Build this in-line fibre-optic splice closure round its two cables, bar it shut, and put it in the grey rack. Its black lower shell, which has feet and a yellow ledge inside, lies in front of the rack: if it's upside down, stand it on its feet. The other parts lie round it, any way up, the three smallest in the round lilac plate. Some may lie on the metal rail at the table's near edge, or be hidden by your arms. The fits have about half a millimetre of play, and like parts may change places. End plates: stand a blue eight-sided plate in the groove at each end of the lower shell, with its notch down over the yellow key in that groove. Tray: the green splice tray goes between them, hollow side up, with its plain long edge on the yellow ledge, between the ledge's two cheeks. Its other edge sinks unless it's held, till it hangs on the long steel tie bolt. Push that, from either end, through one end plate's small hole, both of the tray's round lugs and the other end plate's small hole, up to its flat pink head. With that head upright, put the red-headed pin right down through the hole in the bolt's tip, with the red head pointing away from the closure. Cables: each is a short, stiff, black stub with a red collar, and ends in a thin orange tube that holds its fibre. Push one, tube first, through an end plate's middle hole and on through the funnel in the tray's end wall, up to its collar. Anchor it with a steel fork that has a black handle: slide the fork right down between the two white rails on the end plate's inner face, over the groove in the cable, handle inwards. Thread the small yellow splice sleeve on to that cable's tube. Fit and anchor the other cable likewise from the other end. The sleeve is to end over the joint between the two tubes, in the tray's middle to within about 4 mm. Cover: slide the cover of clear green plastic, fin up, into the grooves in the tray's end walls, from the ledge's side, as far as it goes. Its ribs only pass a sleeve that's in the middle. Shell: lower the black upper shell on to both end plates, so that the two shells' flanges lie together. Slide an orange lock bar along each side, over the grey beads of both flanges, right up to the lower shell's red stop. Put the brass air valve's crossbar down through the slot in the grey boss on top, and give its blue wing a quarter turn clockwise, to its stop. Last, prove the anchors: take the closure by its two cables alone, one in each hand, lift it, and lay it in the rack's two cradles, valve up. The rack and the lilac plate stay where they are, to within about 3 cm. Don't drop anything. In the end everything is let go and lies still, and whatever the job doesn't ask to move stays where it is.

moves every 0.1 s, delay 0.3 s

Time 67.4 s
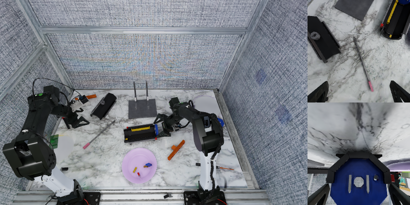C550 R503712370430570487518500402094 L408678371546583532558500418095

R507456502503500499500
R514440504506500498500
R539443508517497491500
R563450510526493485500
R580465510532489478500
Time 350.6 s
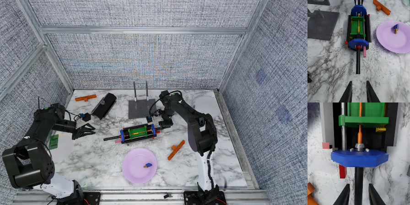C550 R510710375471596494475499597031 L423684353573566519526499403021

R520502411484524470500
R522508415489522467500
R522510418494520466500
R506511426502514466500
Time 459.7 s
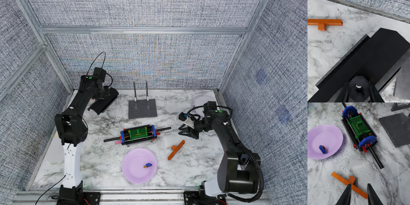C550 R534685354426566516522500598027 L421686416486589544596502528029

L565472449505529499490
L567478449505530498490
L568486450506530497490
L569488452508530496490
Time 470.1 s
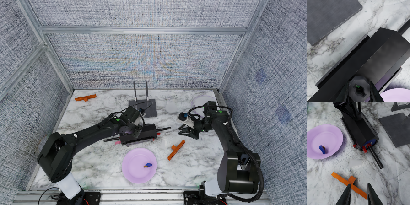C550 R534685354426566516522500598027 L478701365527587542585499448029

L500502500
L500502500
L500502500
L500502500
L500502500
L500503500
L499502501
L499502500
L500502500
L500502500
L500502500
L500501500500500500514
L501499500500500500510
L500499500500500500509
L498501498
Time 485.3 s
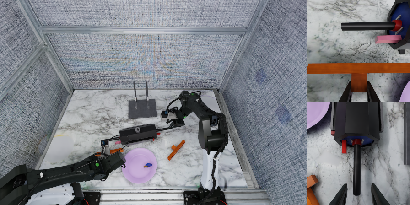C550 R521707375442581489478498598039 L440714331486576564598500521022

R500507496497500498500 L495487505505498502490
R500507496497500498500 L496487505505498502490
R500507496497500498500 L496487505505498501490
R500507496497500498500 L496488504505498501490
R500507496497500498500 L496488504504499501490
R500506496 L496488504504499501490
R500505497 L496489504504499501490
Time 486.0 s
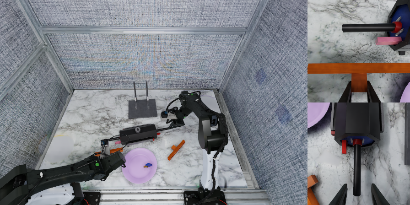C550 R521707375442581489478498597039 L440714331486575564598500521022

R501502497 L496490503504498501490
R501501497 L497490503504498501490
R501501497 L497490503504498501490
R501501497 L496490503504499502490
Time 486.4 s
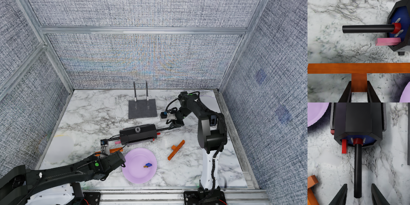C550 R521708375443582488478499597039 L440714332486575564598500521022

R500501497 L497490503504499501490
R500501497 L497490503504499501490
R501501498 L497490503504498501490
L497490503504498501490
L497490503504498501490
L497490503504499501490
L497490503504499501490
L497491503503499501490
L497492502
L498492502
L498492502
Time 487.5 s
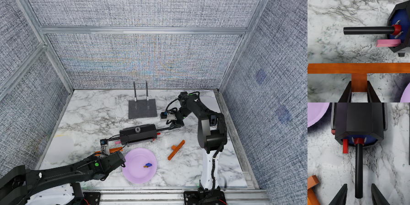C550 R521708375444582487478500597039 L440713332485574565598500522022

L498492502
L498492502
L498492502
L498492502
L498492502
L498494502
L499496501
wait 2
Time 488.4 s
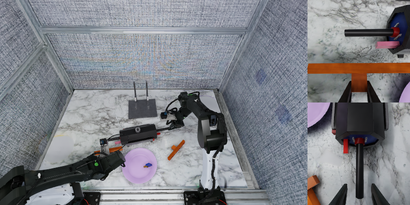C550 R521709374444582487478501597039 L440712332485573566598500522022

hold
hold
R497503500 L502502503
R494507500 L503504507
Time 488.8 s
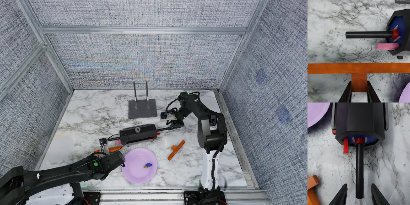C550 R521709374444582487478501597039 L439711333484573567597500522022

R491511499 L506506510501499500490
R488513501 L507507512
R487512502 L510505512
R487511504503500501500 L511503512
R489508505503500501500 L511502510
R490507506503500501500 L511501507
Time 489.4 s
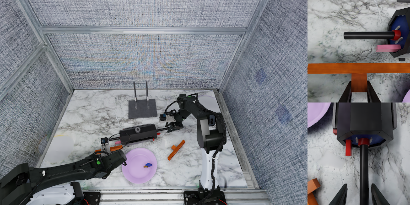C550 R520712372444582484477503597039 L440713334483573566597502524022

R492504506503500501500 L507501505
R493503505503500501500 L505501503
R494501505503500501500 L503502502
R495500504 L503502501
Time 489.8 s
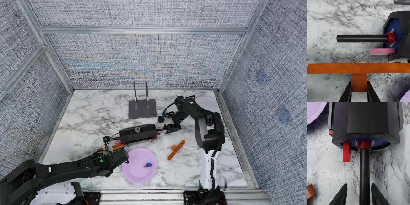C550 R518715372444582484477503597039 L442713337483572567597501524022

R495499505 L502502501
R495499504 L502502501
R495499504 L502502502
R495499504 L502502502
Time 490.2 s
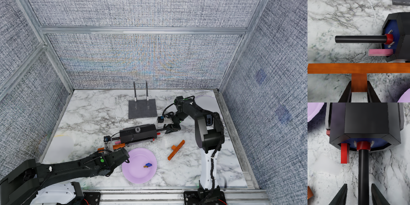C550 R517716372444582485477503597039 L443713337483572567597500524022

R495499504 L502502501
R496499504 L502502501
R496499504 L502502501
R496499504 L502502501
R496499504 L502502501
R496499504 L502502501
R496499503 L502502501
R496499502 L502502501
R498499501 L502502501
L501501501
hold
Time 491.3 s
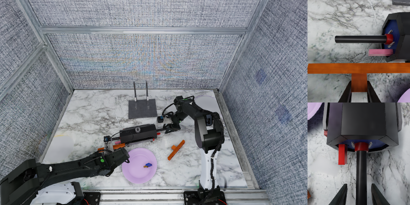C550 R517716373444582486477501597039 L443713337483572567597500524022

hold
hold
R499499500500500501461 L502501501
R499499500500500501461 L502501501501500500490
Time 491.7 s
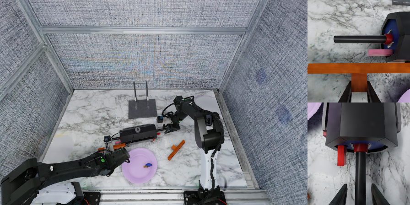C550 R516716373444582486477501597039 L443713337483572567597500524022

R499499500500500501484 L502501501
R499499500500500501488
R499499500500500501488
R499499500500500501488
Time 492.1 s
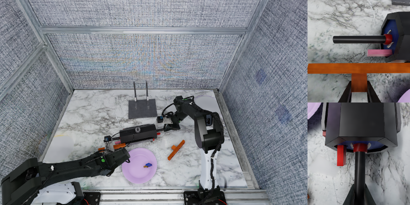C550 R516716373444582486477500597013 L444714338483572567597500524022

hold
L501500499
L502500499
L502500499
L502500499
hold
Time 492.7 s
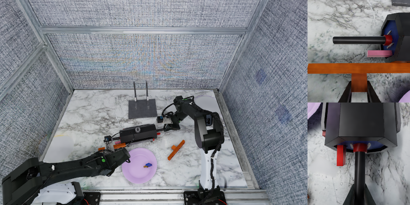C550 R516716373444582486477500597013 L444714338483572568597500524022

hold
hold
hold
hold
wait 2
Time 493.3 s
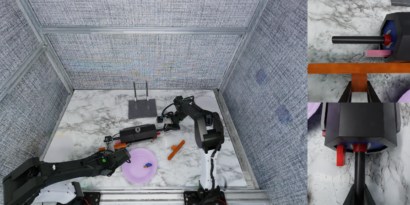C550 R516716373444582486477500597013 L444714338483571568597500524022

hold
L501500500
hold
L502500500
L503500501
L503500501
L503499501
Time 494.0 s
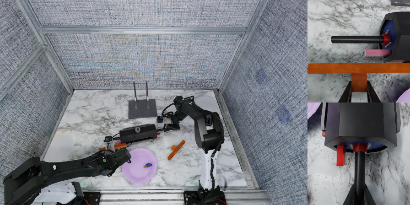C550 R516716373444582487477500597013 L444714338483572568597500524022

L503500501
L503500501
L503500501
L503500501
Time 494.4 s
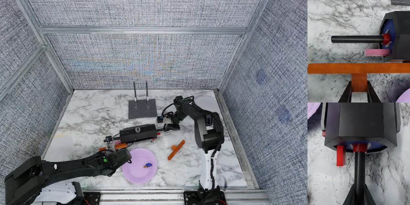C550 R516716373444582487477500597013 L445714338482572568597501524022

L503500501
L503500501
L503500501
L502500501
L502500501
L502500501
L502500501
L503500501
L503500501501501498490
L503500501
L503500501
L503500501
L503500501
L503500501
L503500501
L502500501
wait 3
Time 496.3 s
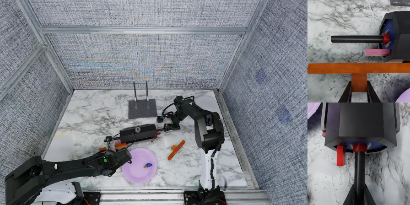C550 R516716373444581487477500597013 L445714338482571568597501524022

hold
L499499500
L497500500
L495499499
L492499498
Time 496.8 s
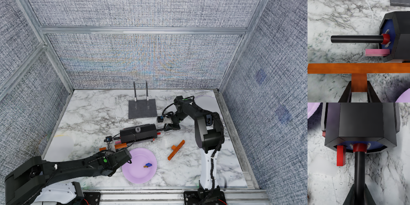C550 R516716373444581487477500597013 L445714338483571568597500524022

L491499497
L491499498
L492499499
L492498499
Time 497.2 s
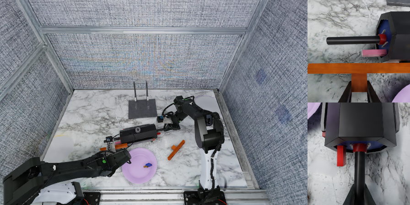C550 R516716373443581487477500597013 L446714338486571569598498521022

L492498499
L492498499
L492499499
L492499499
L492499499
L492499499
L492499499
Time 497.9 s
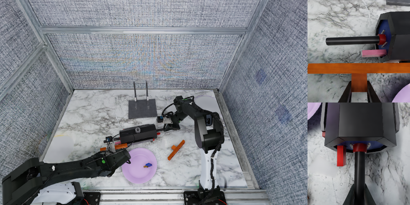C550 R516716373443581487477500597013 L446714338487571569598498521022

L492499499500498502490
L492499499500498503490
L493499499500498503490
L494499499
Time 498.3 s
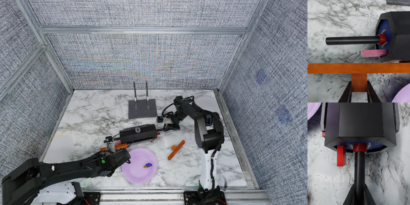C550 R516716373443581486477500597013 L446714338487572568598498521022

L494499499
L494499499
L494499499
L494499500
L495499500
L497499500
